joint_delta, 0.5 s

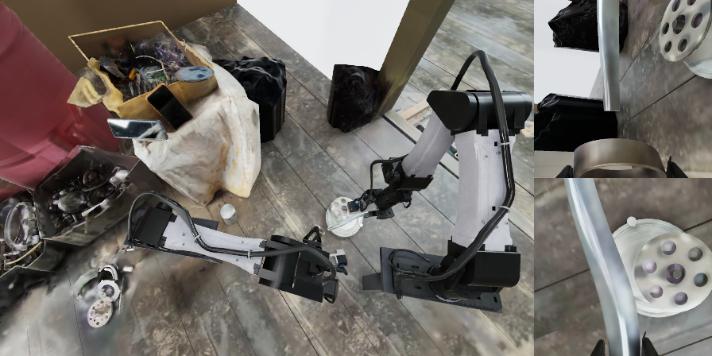R joints 7 153 48 9 -16 -104, 227 -234 195, -11 28 -95, 94 35 -1, 21. L joints -95 185 92 20 -74 4, 128 -71 179, 95 -18 -25, -28 -19 -94, 54. Camera -78 11 1001, 44 14 -89, 17 -98 -7

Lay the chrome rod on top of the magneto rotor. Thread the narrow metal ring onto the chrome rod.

R500500500500500499479 L515500567494509569460
